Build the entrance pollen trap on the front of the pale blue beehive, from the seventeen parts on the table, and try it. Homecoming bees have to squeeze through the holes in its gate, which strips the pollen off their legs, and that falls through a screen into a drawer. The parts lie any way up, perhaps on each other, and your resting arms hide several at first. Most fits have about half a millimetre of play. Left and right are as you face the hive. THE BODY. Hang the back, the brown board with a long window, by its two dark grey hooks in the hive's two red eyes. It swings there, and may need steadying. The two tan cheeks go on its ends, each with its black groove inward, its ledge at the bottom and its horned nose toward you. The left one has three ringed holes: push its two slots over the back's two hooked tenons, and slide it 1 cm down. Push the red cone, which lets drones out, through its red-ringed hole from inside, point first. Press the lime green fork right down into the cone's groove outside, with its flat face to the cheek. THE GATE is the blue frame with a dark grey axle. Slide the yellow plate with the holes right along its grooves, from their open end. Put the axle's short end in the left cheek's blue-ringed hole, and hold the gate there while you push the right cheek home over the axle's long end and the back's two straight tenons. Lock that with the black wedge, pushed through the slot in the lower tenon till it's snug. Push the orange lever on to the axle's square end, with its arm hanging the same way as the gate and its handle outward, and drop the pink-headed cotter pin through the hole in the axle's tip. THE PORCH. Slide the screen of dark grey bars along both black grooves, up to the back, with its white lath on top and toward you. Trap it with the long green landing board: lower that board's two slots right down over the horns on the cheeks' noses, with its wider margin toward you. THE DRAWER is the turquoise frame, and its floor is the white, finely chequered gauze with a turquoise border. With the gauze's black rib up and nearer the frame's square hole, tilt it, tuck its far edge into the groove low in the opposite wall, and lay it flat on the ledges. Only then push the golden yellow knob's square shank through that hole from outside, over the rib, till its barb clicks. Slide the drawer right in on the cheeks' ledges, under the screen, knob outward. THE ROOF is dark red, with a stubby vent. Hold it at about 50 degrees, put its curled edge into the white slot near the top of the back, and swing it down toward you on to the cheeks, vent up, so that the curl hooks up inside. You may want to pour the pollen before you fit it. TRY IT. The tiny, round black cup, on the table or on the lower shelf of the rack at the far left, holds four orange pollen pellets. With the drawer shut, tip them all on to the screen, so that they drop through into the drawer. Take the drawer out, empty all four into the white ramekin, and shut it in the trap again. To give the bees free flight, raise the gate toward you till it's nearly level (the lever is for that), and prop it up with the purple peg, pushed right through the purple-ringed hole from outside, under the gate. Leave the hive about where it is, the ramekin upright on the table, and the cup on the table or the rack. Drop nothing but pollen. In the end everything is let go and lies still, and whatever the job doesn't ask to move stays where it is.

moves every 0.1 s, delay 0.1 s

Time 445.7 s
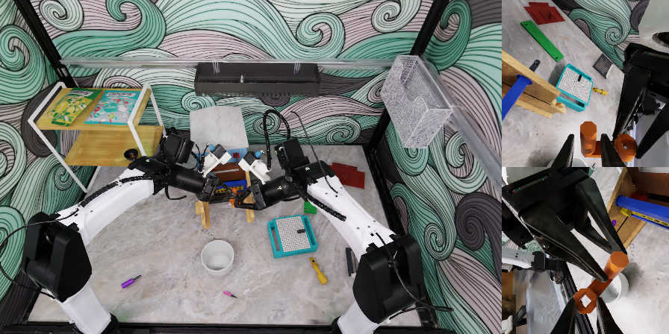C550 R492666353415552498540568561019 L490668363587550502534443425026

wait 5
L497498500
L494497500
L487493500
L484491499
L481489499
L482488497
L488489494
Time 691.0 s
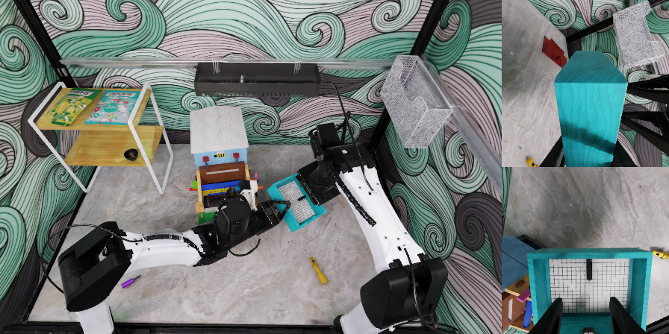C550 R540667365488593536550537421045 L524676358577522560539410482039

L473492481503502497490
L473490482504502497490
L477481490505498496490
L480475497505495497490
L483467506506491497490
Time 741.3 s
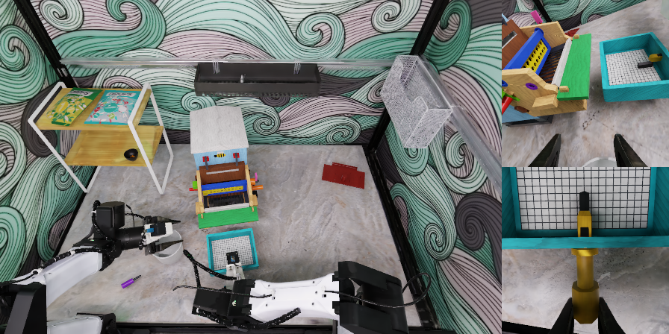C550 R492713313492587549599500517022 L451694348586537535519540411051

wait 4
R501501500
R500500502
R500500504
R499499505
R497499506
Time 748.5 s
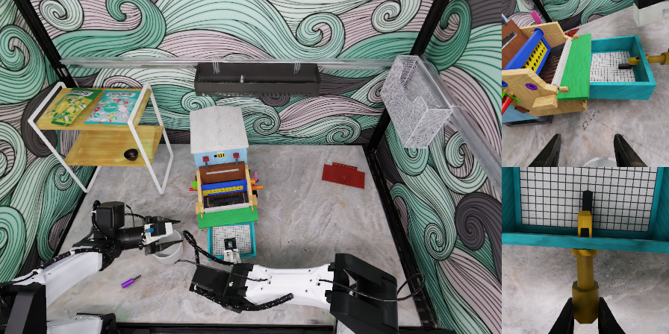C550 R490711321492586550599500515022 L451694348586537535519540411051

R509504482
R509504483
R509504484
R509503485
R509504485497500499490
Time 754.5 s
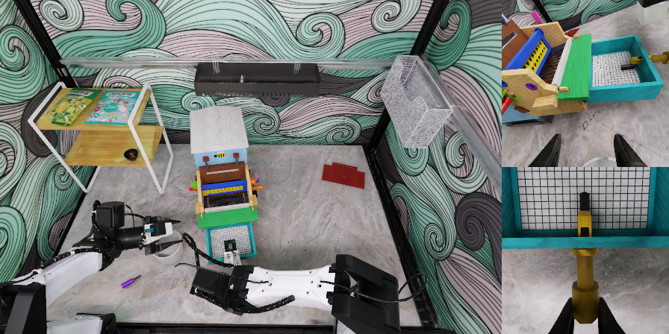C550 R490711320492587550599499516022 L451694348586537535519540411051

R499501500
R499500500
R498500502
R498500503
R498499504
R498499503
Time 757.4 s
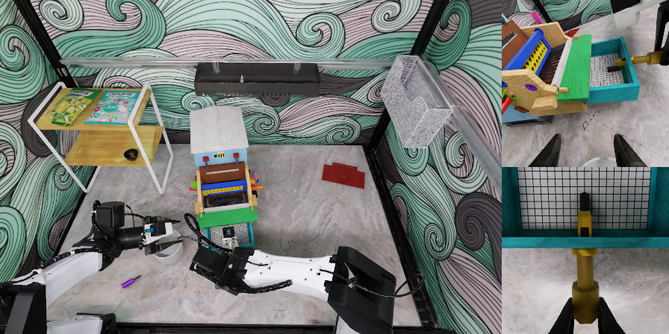C550 R489708327492590543599501516022 L451694348586537535519540411051

R502496505495499497490
R502496505494499498490
R502496505494499498490
R502496504494498498490
R502496503495498498490
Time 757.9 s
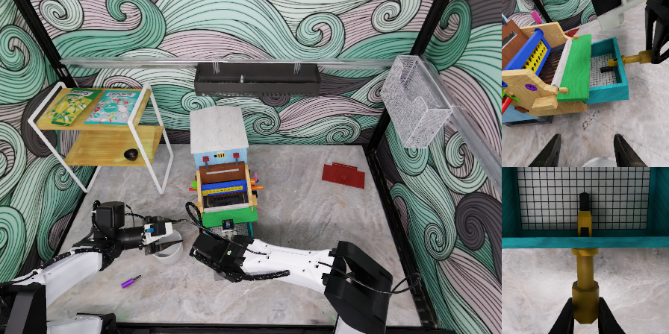C550 R488706330493592538599501516022 L451694348586537535519540411051

R502497501496498498490
R502499500497499498490
R502500498498499498490
R502500498
R502500498
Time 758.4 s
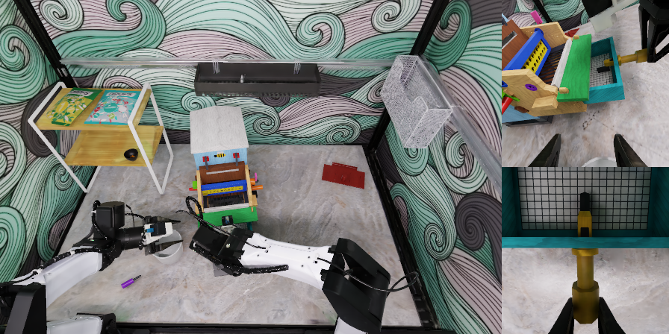C550 R488706331494593536599500517022 L451694348586537535519540411051

R502500498
R501500498
hold
hold
R501500501
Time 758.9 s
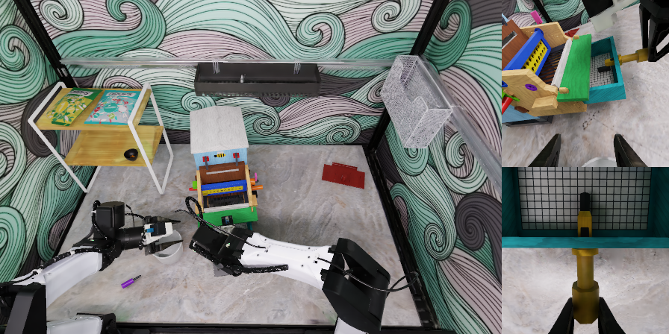C550 R489705331494593535598500517022 L451694348586537535519540411051

R500500503498500500490
R500499507
R499498510497500499490
R498498512
R498498512
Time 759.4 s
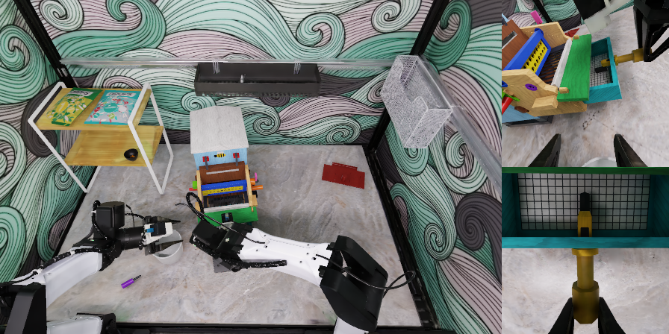C550 R488705334495594533599500517022 L451694348586537535519540411051

R498499514498500500490
R498499516
R497500518
R497500519
R497501516
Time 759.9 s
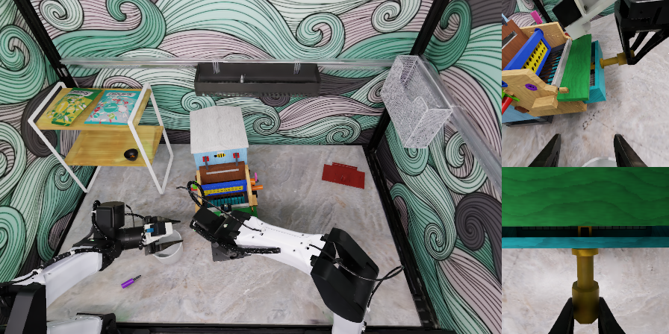C550 R487704340495595532599500516022 L451694348586537535519540411051

R498501515
R498501513
R498501511
R498501510
R499501509
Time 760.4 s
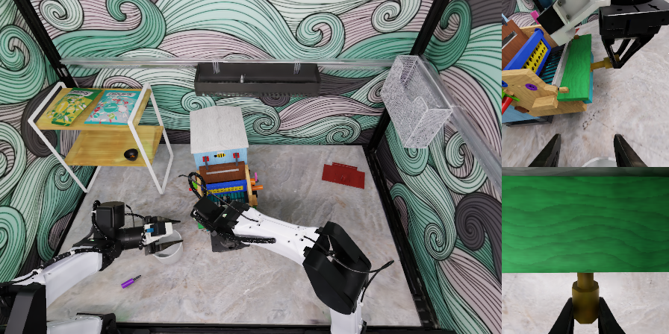C550 R486704346495595532599500517022 L451694348586537535519540411051

R499501506
R499501507
R499501507
R499501506
R499501505
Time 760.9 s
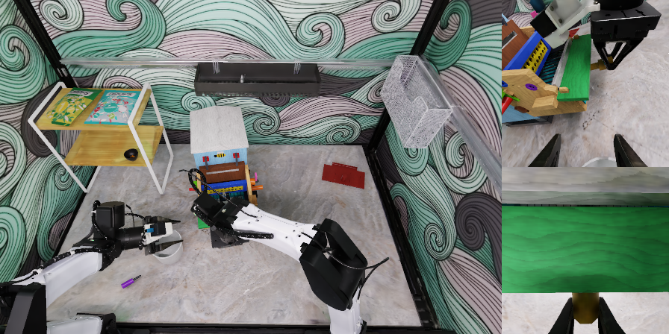C550 R486704349495595532599500517022 L451694348586537535519540411051

R499501504
R498501504
R498501504
R498501503
R498501503
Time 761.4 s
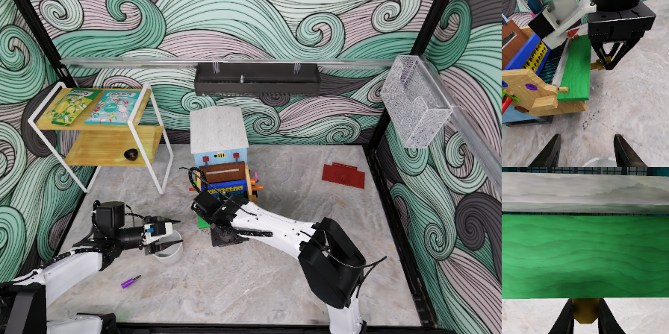C550 R486704349496595531598499518022 L451694348586537535519540411051

R498501503
R498501503
R498501503
R498501503
R498501503
R498501503
R498501503
R498501503
R498501503
R499501500
R499501498
R499501498
R499501498
R499501498
R499501498
R499501498
R499501498
R500501498
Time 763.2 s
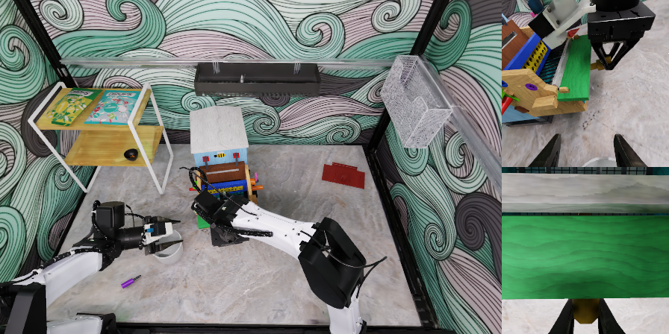C550 R486704349495595531599500517022 L451694348586537535519540411051

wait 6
R500501498501499500514
R500501498501499500513
R500501498501499500512
R505500495499499497500
R507500493498499496500
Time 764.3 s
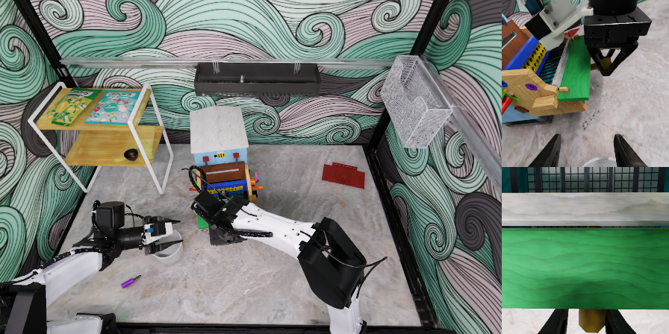C550 R484705350492594533599503517033 L451694348586537535519540411051

R508500493498500496500
R508500494498500496500
R507499496499500497500
R504498498
R502498499
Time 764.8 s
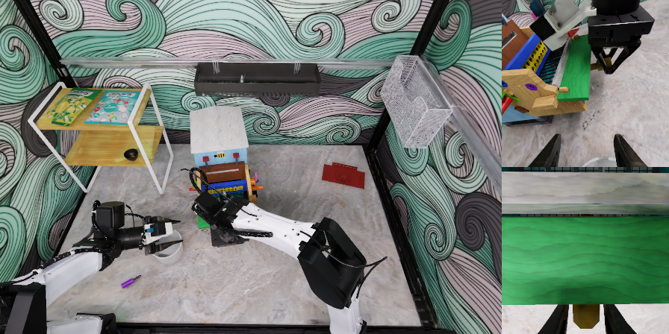C550 R486705349495595531599500517033 L451694348586537535519540411051

R501498500
R499497500
R499497500
R499498500
R499498500
R499498500
hold
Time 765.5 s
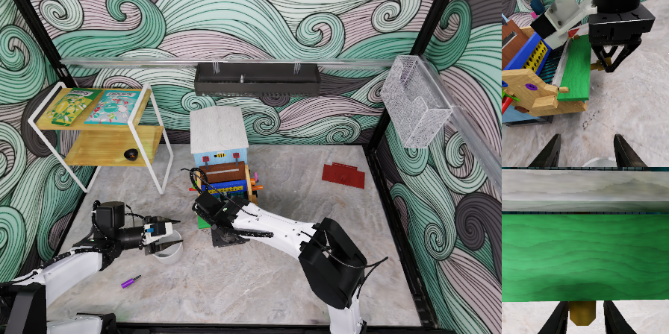C550 R486704349495595532599500517033 L451694348586537535519540411051

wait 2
R499497499
R499493498
R500483495
R501473492
R500468492
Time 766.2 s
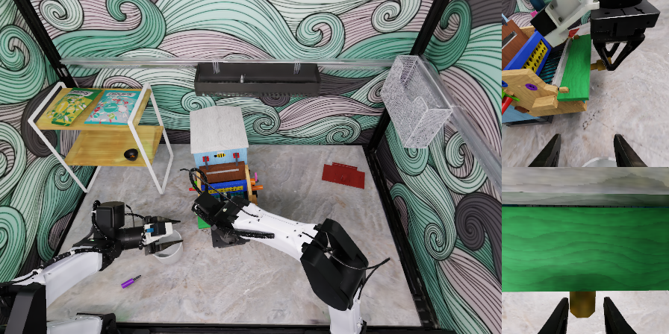C550 R487702347496595531598499518033 L451694348586537535519540411051

R500467493
R502479495
R503490497
R502497499
R500498500
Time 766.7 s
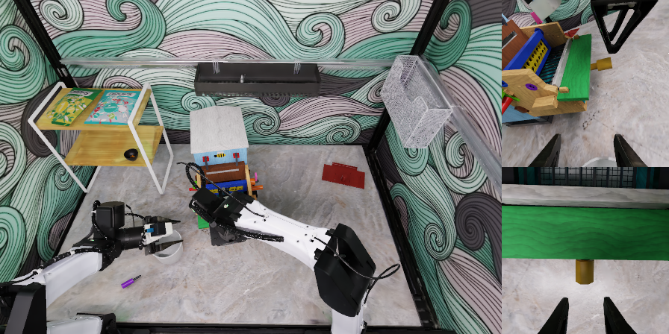C550 R487695345495595532598499519033 L451694348586537535519540411051

R499497501
R499497501
R499499501
R499500501
hold
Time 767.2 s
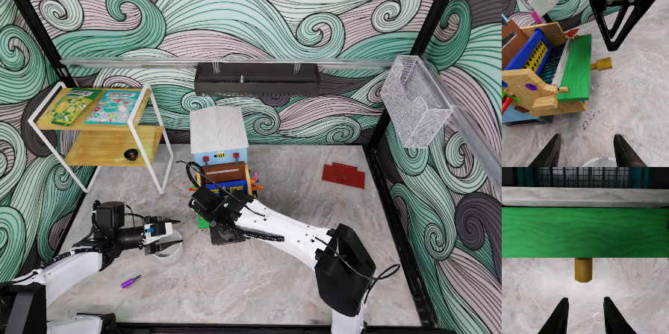C550 R487693345495595532599500517033 L451694348586537535519540411051

hold
R500502500
R500503500
R500503500
R500494498501499500500 L496501508500496501508
R500485495503498501500 L493501515499492501508
R502471491506497503500 L488501525498486501505
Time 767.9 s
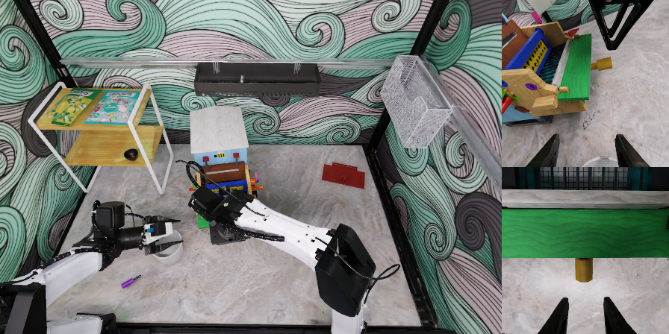C550 R487693345495595532598499517033 L450694349585538537521540411058

R503457488509495505500 L483500532497482501500
R505450488510495506500 L482499534497481500500
R507449487511496506500 L481496535498481500500
R509453487511496505500 L480494536499481499500
R511455485511495504500 L479493537500480498500
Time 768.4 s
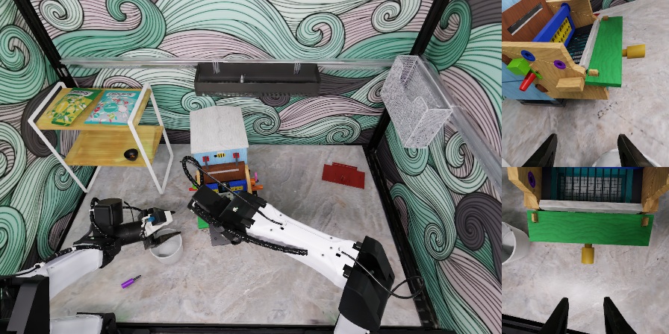C550 R487678340487590542597504522033 L445695358576541550537536414059

R514454485511495504500 L478492537500479498500
R516453485511495505500 L477491536501479497500
R517453485511496505500 L476489536502479497500
R512467490508497503500 L482490528502484497500
R514468490509497503500 L482488527503485497500
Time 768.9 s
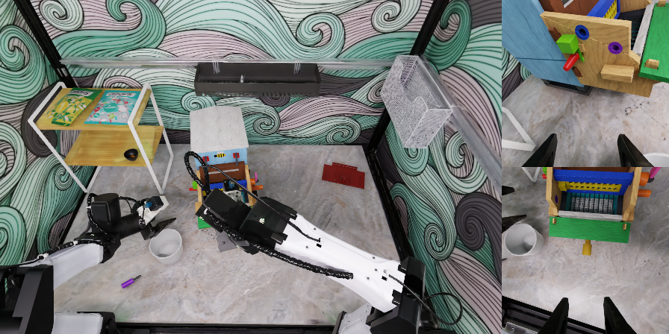C550 R492661333478583552596508528033 L438695368564541565556532424059

R516469489509497504500 L480487528503484496500
R520463485510496505500 L476486531504481495500
R516470490508497504500 L481487525504485496500
R519471490508497504500 L481486525504485496500
R519471490509497504500 L479484526505484495500
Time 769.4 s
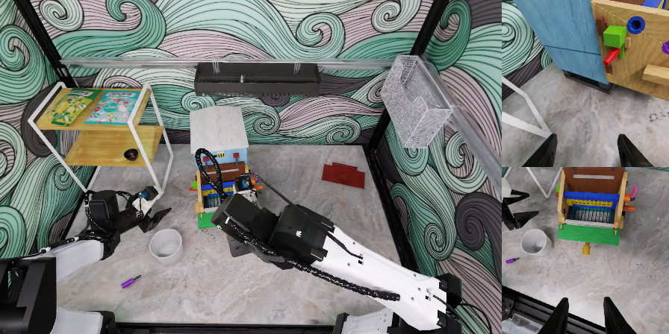C550 R498650329472576558594510532033 L433693375555539574569529433059

R523467486510497505500 L475483529505482494500
R528463484511497507500 L473481529506481493500
R531463485511497507500 L472479529507480493500
R532464487511498507500 L472478528508480492500
R533467488510498507500 L471477527508480492500
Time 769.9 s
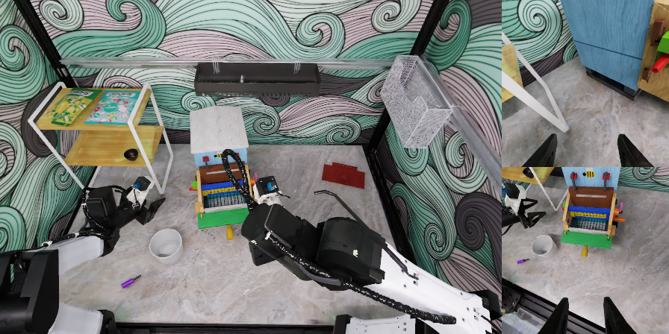C550 R508637322463566565591515538033 L425691382542535584583524449059

R534470488510498507500 L470477526509480491500
R534473489510498506500 L470475525509481491500
R531476490509498506500 L467473525510479490500
R529479493508499505500 L464471525511477488500
R518487497506500503500 L462469524513477487500
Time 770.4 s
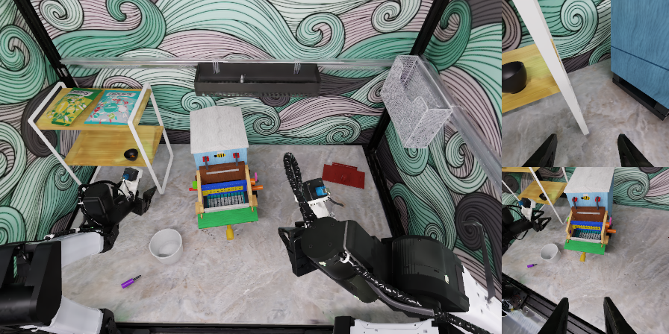C550 R524626316453554570588521542033 L415687390524528593595515472059

R509492500504500502500 L463470522513478487500
R499497502 L470472517512482490500
R496499502 L475472515512485492500
R496499502 L478474514512487493500
R496498502 L479476513511488493500
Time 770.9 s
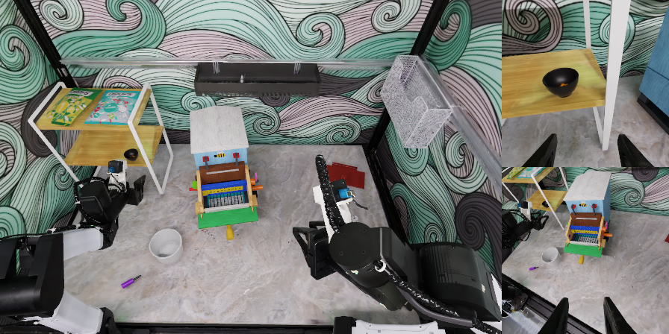C550 R525625315453552571588521542033 L406683394509520598599505490059

R496498502 L482479511510490495500
R496499502 L486480511509492496500
R496499502 L488481513509494498500
R496499501 L490482514508495499500
R497500501 L491484511507495499500
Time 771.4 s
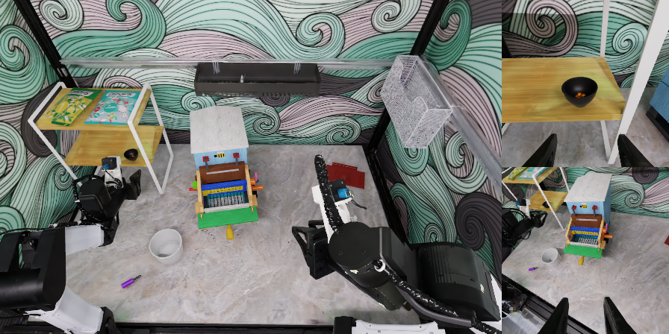C550 R525625316453551572588520543033 L404682397504517598600501495059

L492484510507496500500
L493485511507496500500
L494486510506497500500
L495486508506497500500
L496486505506497500500
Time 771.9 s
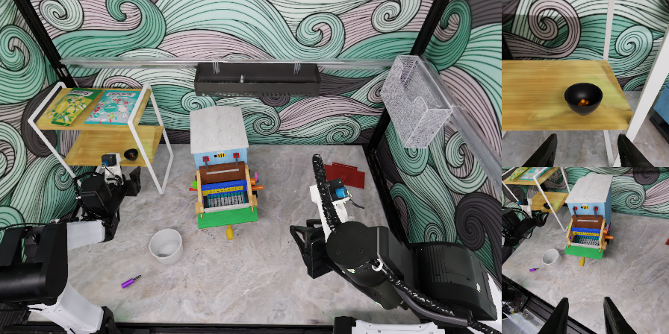C550 R524625316453551572588521543033 L403681399503516599600501497059

L495487505506497500500
L496487505506498500500
L496487505506498500500
L497488504505498500500
L497491502504498500500
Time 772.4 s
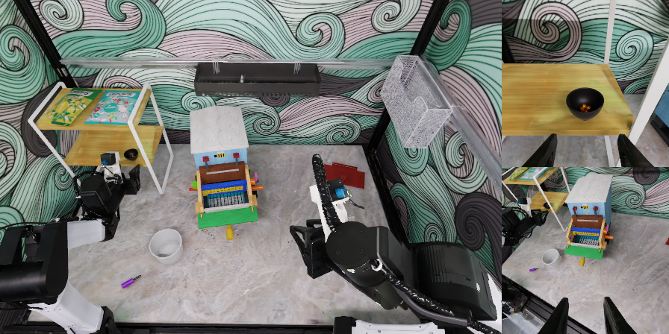C550 R524625316453551572588521543033 L403679400502513599600501498059

L498495501
hold
hold
hold
L501502500
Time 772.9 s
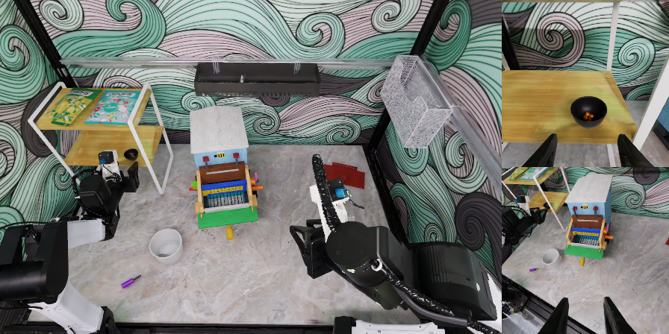C550 R524625316453551572588521543033 L402677401501510599600501499059

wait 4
L501500506
L501500511
L501499516499499500500
L501500516
L502502511497499499500
L502506506496499499500
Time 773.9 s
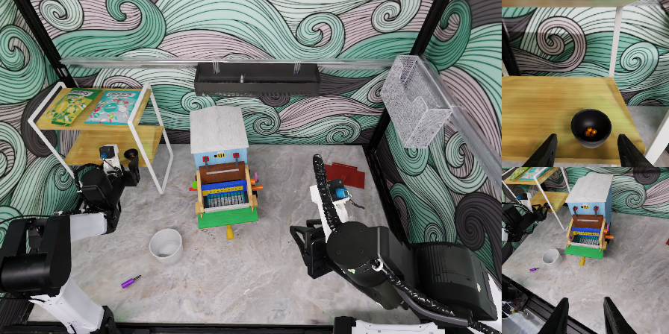C550 R524625316452551572588521543034 L402675406500508600600501500059

L501508502496499499500
L501508504496500499500
L501507507497500500500
L501506509
L501506509
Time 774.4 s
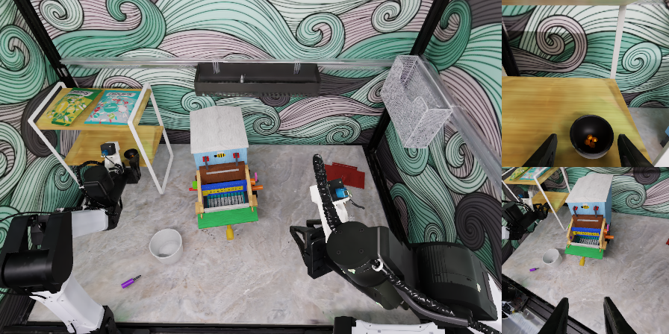C550 R524625316452551572588521543034 L401676408499509600600500501059

L502506507
L503505506
L503505505
L502505503
L502506502497500500500
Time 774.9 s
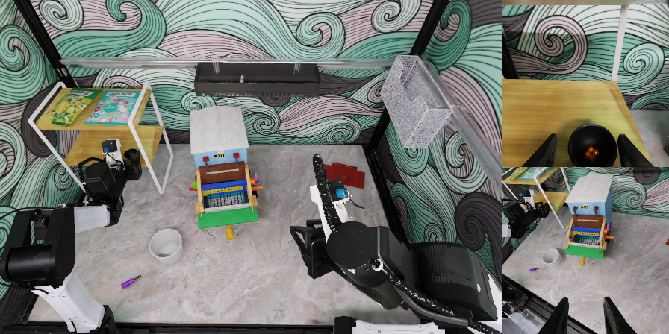C550 R524625316452551572588521543034 L401676411499509600600501501059

L502506500497500500500
L502506500497500500500
L502506500497501500500
L502506500497501500500
L502505500
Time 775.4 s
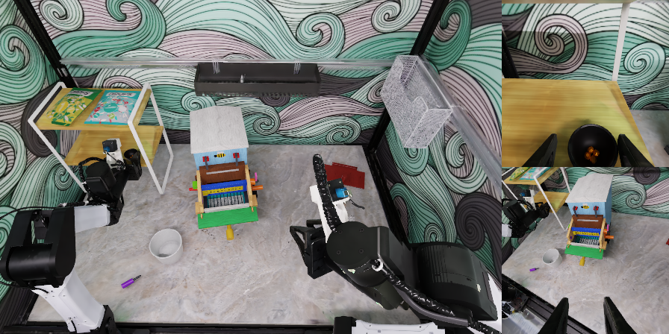C550 R524625316452551572588521543034 L401676411499510599600500501059

L501503500
L501502500
hold
hold
hold
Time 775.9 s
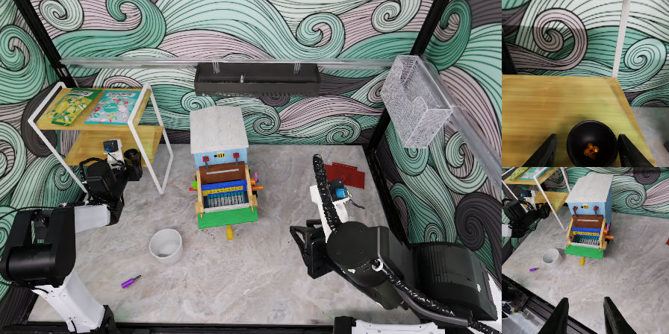C550 R524625316452551572588521543034 L401677411499512599600500501059

L500499500500500500460
L500499500500500500460
L500500500500500500460
L500499500500500500460
L500499500500500500460
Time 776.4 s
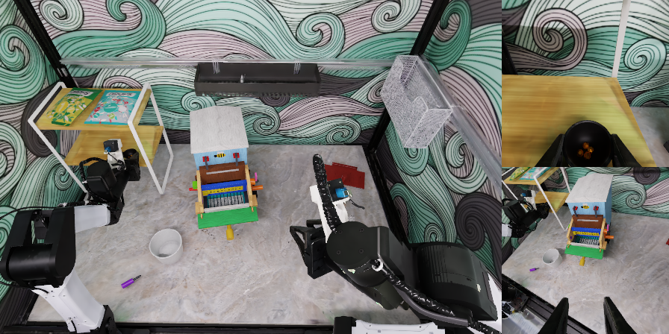C550 R524625316452551572588521543034 L402677411499512599600500501044

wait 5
L500498500
L500497500
L500496500
L500496499
L500496499
L500496499
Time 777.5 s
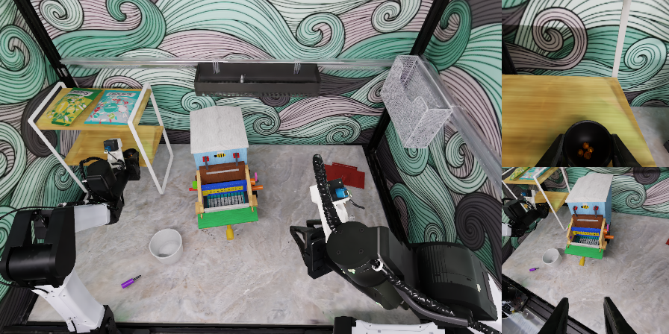C550 R524625316453551572588521543034 L401677411499513599600500501044

L500496499
L500496499
L500496499
L500496499
L500496499
L500496499
L500496499
L500496500
L500496500
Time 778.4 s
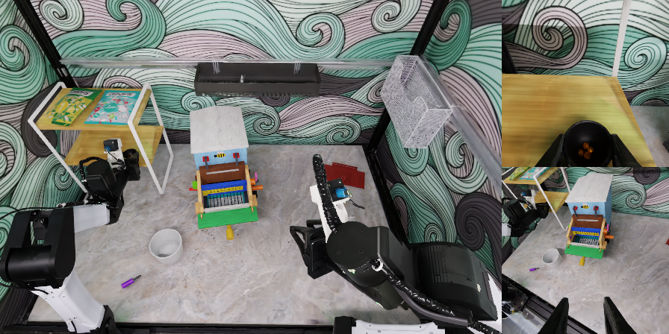C550 R524625316453551572588521543034 L402677411499513599600500501044

L500497500
L500497500
L500497500
L500498500
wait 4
L500499496
L500499491
L500500483
L500504476
L500506472
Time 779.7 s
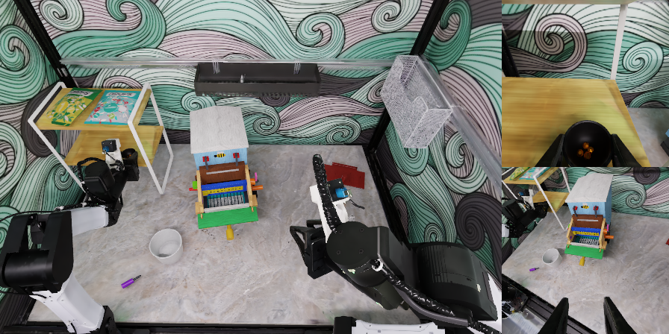C550 R524625316453551572588521543034 L402675406499511599600500501044

L500507472
L503507473498501499490
L505507474497501498490
L516507478493504496490
L527509481488506493490
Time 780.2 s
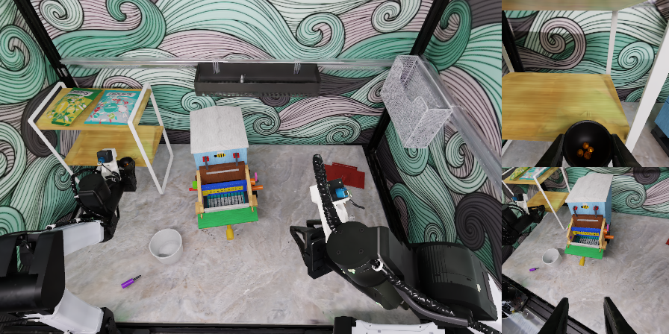C550 R524625316453551572588521543034 L403673397499510600600500501044

L538513483484509493490
L543518483481511494490
L529522488483507496490
L528518491487508500490
L532513493490509503490
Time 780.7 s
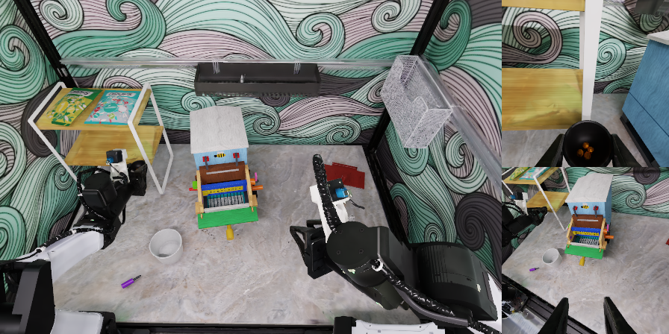C550 R524625316453551572588521543034 L418671391512520597599495489044

L533509494493510504490
L537502492496511507490
L536499491498511508490
L539498489498512510490
L539497488499512511490
